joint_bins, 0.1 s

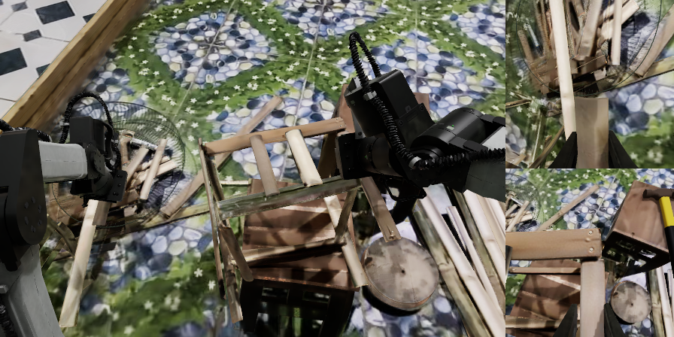R joints 35 85 69 -38 18 21, 347 -128 457, 64 8 -77, 14 -99 1, 24. L joints 5 122 69 -14 -7 14, 446 367 236, 38 16 -91, -10 -97 -21, 28. Camera -48 61 961, 59 -3 -80, -6 -100 0

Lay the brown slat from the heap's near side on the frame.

128 128 128 128 128 128 55 125 117 134 107 129 118 65
